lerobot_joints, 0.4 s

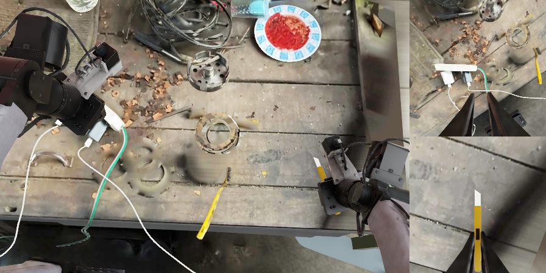R joints -17 75 33 -31 -11 -35, 242 -283 14, 32 11 -94, 34 -94 0, 11. L joints -5 85 82 -70 10 28, 313 200 189, 27 -19 -94, -56 -83 1, 24. Camera 48 -23 811, 35 2 -94, 7 -100 0
{"right_j1.pos": -16.8, "right_j2.pos": 75.0, "right_j3.pos": 32.7, "right_j4.pos": -30.7, "right_j5.pos": -11.0, "right_j6.pos": -34.9, "right_grip.pos": 12, "left_j1.pos": -4.7, "left_j2.pos": 85.1, "left_j3.pos": 81.8, "left_j4.pos": -69.7, "left_j5.pos": 10.3, "left_j6.pos": 27.9, "left_grip.pos": 26}

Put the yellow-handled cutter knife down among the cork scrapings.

{"right_j1.pos": -12.9, "right_j2.pos": 72.9, "right_j3.pos": 45.6, "right_j4.pos": -45.3, "right_j5.pos": -8.5, "right_j6.pos": -27.3, "right_grip.pos": 0, "left_j1.pos": -4.7, "left_j2.pos": 84.8, "left_j3.pos": 81.8, "left_j4.pos": -69.7, "left_j5.pos": 10.5, "left_j6.pos": 27.9, "left_grip.pos": 26}
